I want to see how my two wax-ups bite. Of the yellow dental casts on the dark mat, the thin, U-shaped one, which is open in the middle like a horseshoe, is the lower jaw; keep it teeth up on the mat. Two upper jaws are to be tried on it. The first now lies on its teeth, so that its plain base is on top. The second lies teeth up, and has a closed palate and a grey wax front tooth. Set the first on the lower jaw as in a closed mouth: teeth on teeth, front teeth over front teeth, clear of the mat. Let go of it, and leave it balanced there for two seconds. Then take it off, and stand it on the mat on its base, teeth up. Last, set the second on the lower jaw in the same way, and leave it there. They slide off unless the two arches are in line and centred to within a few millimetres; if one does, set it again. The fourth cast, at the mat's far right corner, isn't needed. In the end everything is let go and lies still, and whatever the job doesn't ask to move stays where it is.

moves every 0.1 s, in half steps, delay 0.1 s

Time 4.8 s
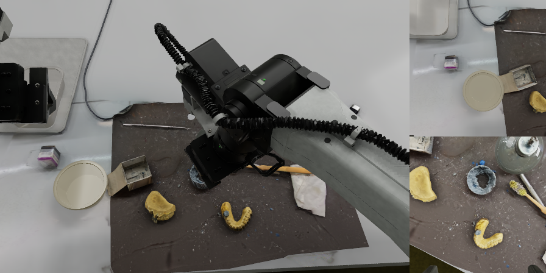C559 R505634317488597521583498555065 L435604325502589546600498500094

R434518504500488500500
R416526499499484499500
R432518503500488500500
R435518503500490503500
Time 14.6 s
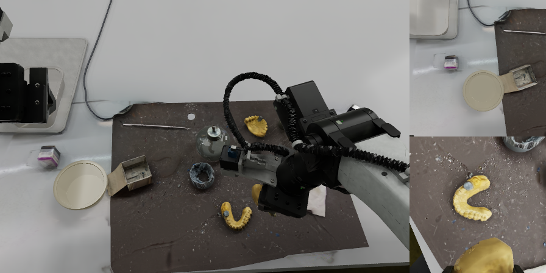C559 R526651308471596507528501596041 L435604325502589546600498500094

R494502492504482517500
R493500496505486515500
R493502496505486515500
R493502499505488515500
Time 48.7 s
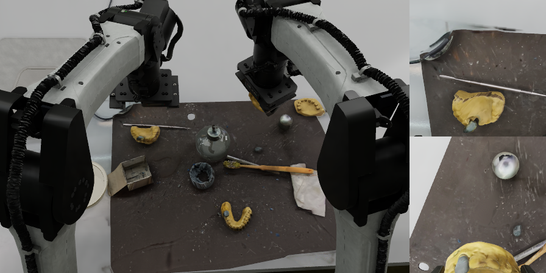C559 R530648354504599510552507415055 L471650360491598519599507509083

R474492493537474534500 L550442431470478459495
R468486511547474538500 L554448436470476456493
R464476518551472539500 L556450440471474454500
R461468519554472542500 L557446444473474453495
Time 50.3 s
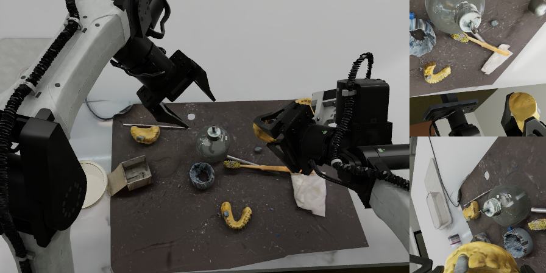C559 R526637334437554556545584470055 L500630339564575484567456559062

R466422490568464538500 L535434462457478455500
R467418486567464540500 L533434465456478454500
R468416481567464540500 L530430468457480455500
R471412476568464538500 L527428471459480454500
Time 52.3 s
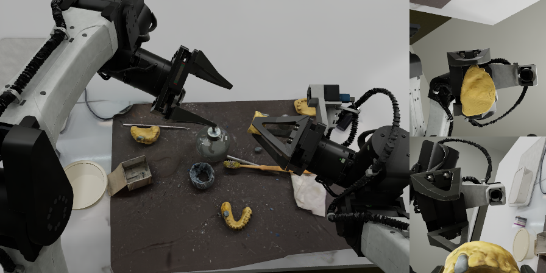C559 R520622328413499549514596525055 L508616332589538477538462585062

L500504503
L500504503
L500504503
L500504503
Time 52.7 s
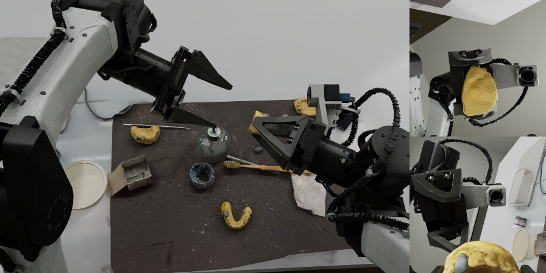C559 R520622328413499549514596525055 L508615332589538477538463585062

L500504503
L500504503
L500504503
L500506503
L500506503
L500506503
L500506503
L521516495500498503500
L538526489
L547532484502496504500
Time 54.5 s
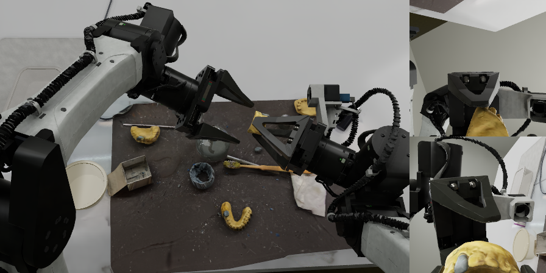C559 R520622328413500549514596525055 L518624329589540476537470588062

L522490491514500497500
L517488491514500497500
L511486491514500497500
L507482493514500497500
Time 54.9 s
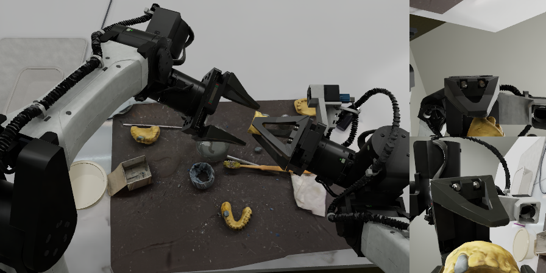C559 R520622328413500549514596525055 L520625329589540476537470588062

L505482491514500497500
L505482491514500497500
L505484491514500497500
L505484494513502498500
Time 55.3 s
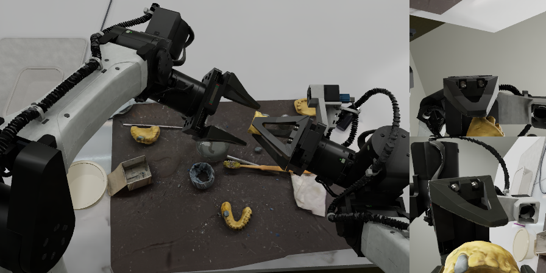C559 R520622328413500549514596525055 L520625329589540477537469588062

L504490498510502498500
hold
hold
hold
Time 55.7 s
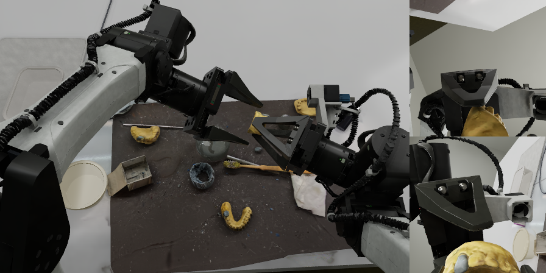C559 R520622328413500549514596525055 L520623328589540479537464586062

hold
hold
L500502500500500500495
L500502500500500500495
L500502500500500500490
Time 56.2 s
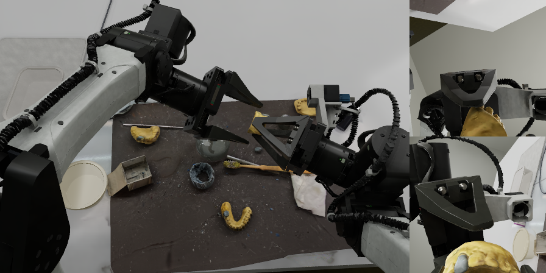C559 R520622328413500549514596525055 L520623328589540479537464586058

L500502500500500500490
L500502500500500500490
L500502500500500500490
L499502499500500500490
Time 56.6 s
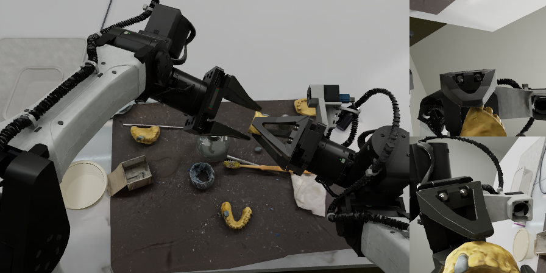C559 R520622328413500549514596525055 L520623328589540479537464586045

L499502499500500500490
L499500499500500500490
L499500499499500501490
L499500499499500501495
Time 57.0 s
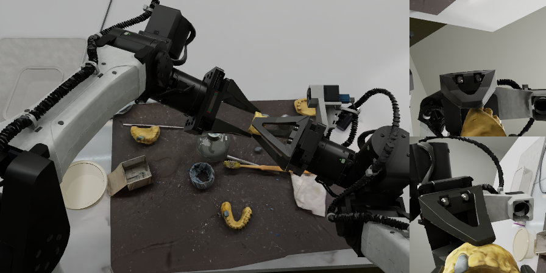C559 R520622328413500549514596525055 L520623328589540479537464586036

L499498499500500500495
L499500499499500501495
L499498499499500501505
L499498499
L500498500
R499498501501500499525
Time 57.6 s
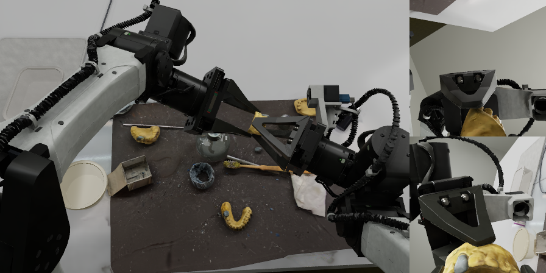C559 R520622328413500549514596525055 L520623328589540479537464586036

R499498501501500499525
R499500501500500500516
L501496499
L503496500
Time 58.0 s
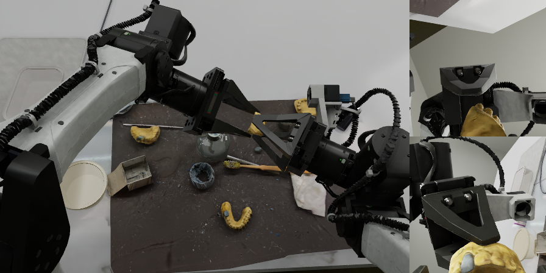C559 R520622327413500549514596525079 L520624328589541479537464586036

L503494500
R526502489500502497500 L503494500
R556500478 L501494501
R576498464498502496500 L501496501
R549504461497494497500
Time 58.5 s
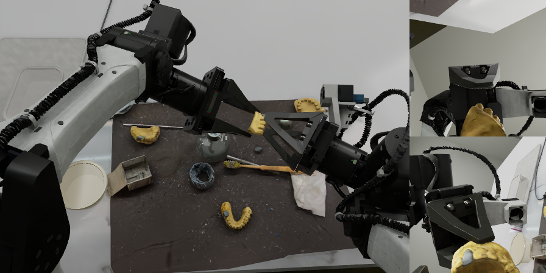C559 R529620328417499556517595526079 L520623329589541479537463586036

R539504479492496488500 L482504505511508500500
R541502503489504476500 L464508513526514502500
R536494508492504479500 L464512513523514502500
R535488524492512473500 L472530507527516506500
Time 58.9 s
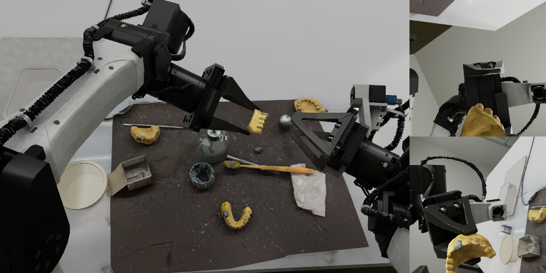C559 R537617329420507560527593526079 L518619329588542479540453579036

R528502534486516471500 L481548496530520512500
R539494555486526465500 L490552491537524513500
R547492567488530459500 L493550490543528512500
R549498567486534460500 L495548487544530511500
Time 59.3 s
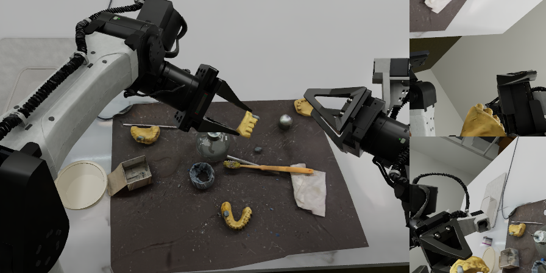C559 R542613334427518567541588522079 L516622328586547479547444568036

R548498569487534458500 L496546483546532512500
R548494569488534457500 L494544483546534512500
R551488572488534457500 L491544483546534512500
R537496551490524469500 L488540483546536512500
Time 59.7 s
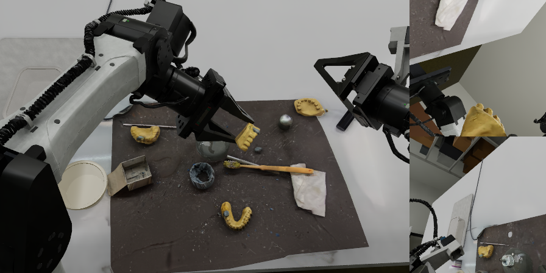C559 R550609347447535577564577508079 L517626326580556478560431542036

R524504527492516482500 L488538481546536512500
R510514509493508490500 L486536479546538512500
R502508504496502496500 L486534479546538512500
R497502506 L482532478544540511500
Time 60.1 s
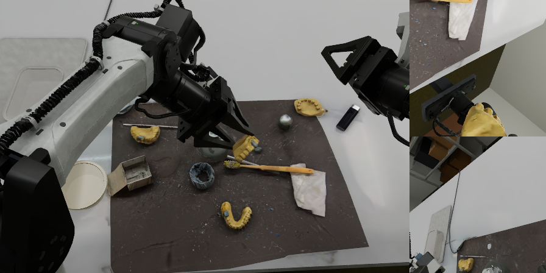C559 R554610349456542580570572501079 L517629324574564477567428515036

R495498506 L481532477544540511500
R495498506 L478532477543542512500
R496494504 L479532475543542512500
R499494501 L478532477541544511500
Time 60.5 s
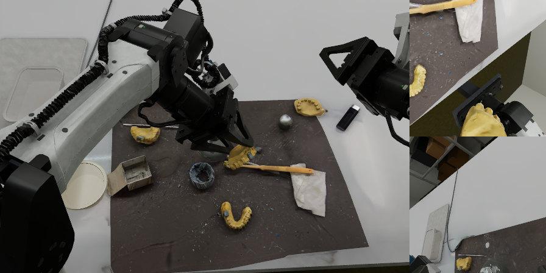C559 R553611350456543579570571501079 L516632322568570478570429490036

R499494501 L476532475541544511500
L475532477540546513500
L475532477540546513500
L475530480537548513500
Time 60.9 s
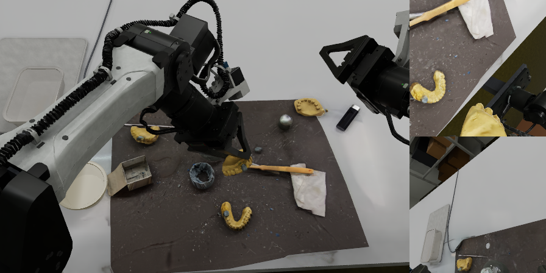C559 R553610350456542579570571501079 L515634320560577479566437458036

L472532480537548513500
L472532480537548513500
L472532480536548514500
L472530480534550513500
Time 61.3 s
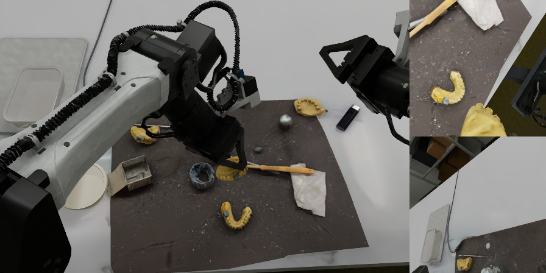C559 R553610350456542579570571501079 L513637318554582480557447437036

L472530483534550513500
L470532483533550514500
L468530481532552516500
L470530483532552516500
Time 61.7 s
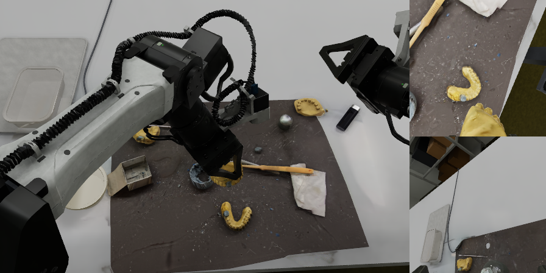C559 R553610350456542579570571501079 L511639316545587483539463415036

L467530483529552516500
L465530482529552516500
L465530484529554516500
L465530484528554517500
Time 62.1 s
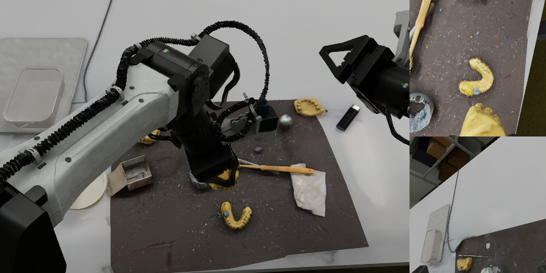C559 R553610350456542579570571501079 L510642314539591485520476405036

L467528486526554516500
L467530486525554517500
L464532486525554517500
L467542489520544516500
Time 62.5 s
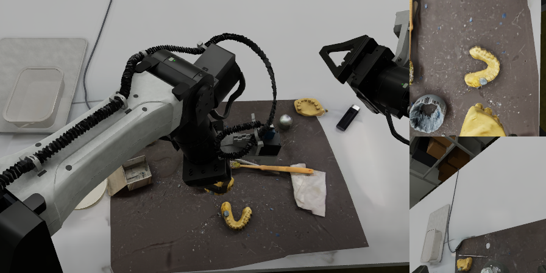C559 R553610350456542579570571501079 L507644313530595488492490401036

L471548493515532514500
L479548499513522509500
L486542506512516505500
L490536507511512502500
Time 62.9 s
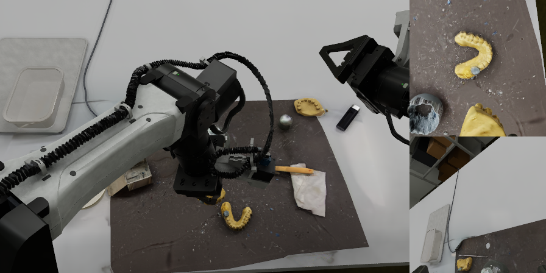C559 R553610350456542579570571501079 L504650310523596487479492402036

L493532507510510504500
L492532506510510504500
L492532506510508504500
L490536505509508505500
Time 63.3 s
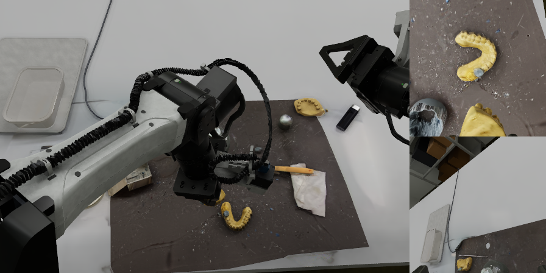C559 R553610350456542579570571501079 L504653311523597489475495403036

L490528505507506504500
L492522506507504504500
L490518505506502503500
L489518503504502504500
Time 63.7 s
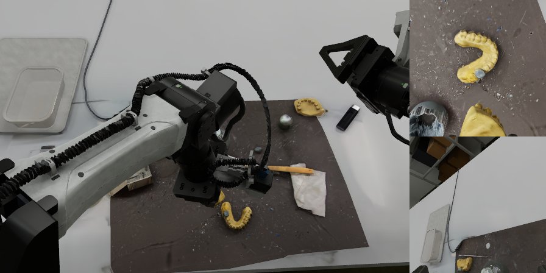C559 R553610350456542579570571501079 L504654311523597490473496404036

L490518502
L490516502
L490512502
L494506503
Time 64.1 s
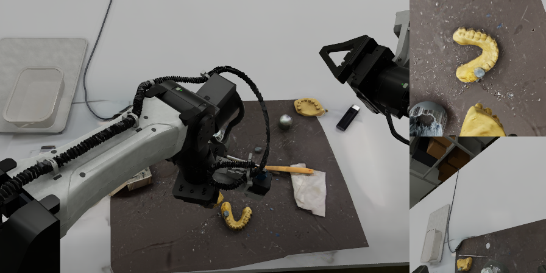C559 R553610350456542579570571501079 L503656311522597490473496404036

L497502503
hold
hold
hold
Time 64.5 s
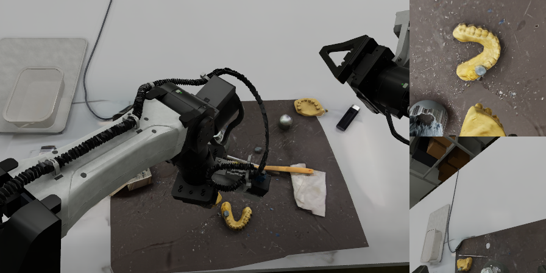C559 R553610350456542579570571501079 L503656311521597491472497404036

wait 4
L527510495
L546518491
L560524490
L558528496
L550532505496492502500
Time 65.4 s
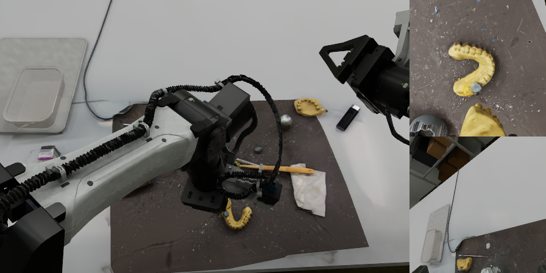C559 R553610350456542579570571501079 L509657308521597491468498405036

L540530510497492500500
L536526511499492499500
L532524510499494499500
L527526506497494500500
